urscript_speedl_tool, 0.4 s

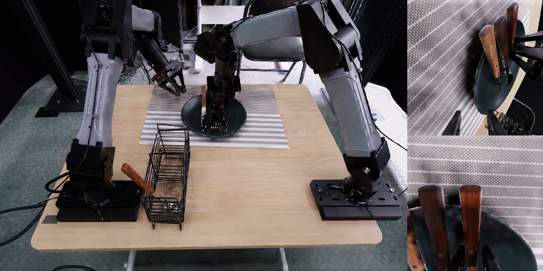R 65 527 631, 1 99 15, 100 -1 1, 23. L -76 503 658, 58 71 -40, 58 -71 -40, 33. Camera 562, 0 74 67, 100 -1 0

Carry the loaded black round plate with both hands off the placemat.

speedl(in_tool([0.015, -0.003, -0.087, 0.05, 0.04, -0.01]), a=5) # right
rq_move(196) # right
speedl(in_tool([0.000, 0.000, 0.000, 0.00, 0.00, 0.00]), a=5) # left
rq_move(167) # left
